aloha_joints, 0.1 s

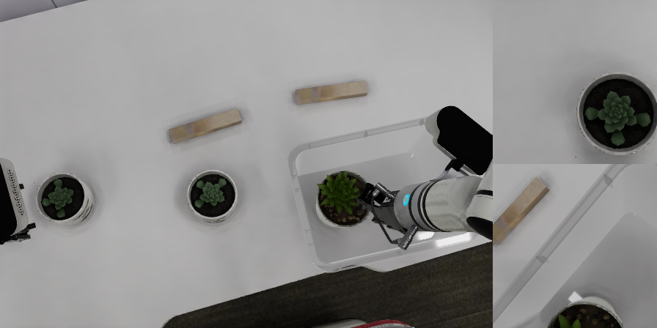R joints 10 99 -119 -113 33 86 95, 244 -183 126, 16 14 -98, -73 -65 -21, 21. L joints -32 -83 123 53 -79 -49 88, 381 325 71, 23 -19 -95, -97 -7 -22, 57. Camera 152 25 986, 23 -6 -97, -23 -97 0
[-0.558, -1.452, 2.152, 0.925, -1.386, -0.861, 1.542, 0.90, 0.180, 1.720, -2.073, -1.980, 0.579, 1.501, 1.652, 0.34]

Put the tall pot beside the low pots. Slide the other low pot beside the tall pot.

[-0.568, -1.484, 2.153, 0.881, -1.389, -0.845, 1.567, 0.88, 0.169, 1.723, -2.083, -1.950, 0.570, 1.470, 1.637, 0.35]
